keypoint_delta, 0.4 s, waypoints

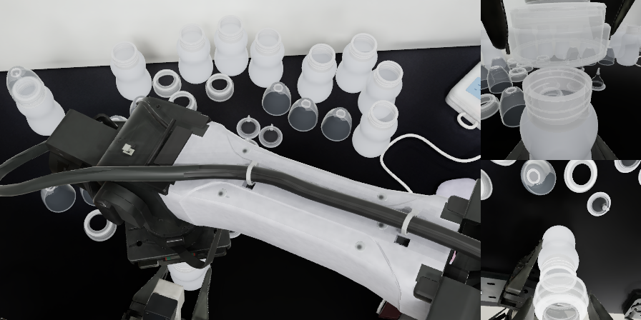R -63 612 160, 1 100 -1, 99 -1 16, 43. L -69 702 151, 30 7 95, 95 2 -30, 48. Camera 745, 0 92 40, 100 0 0

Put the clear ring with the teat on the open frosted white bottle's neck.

R500501499510501501490501497 L500500500488499503512500496
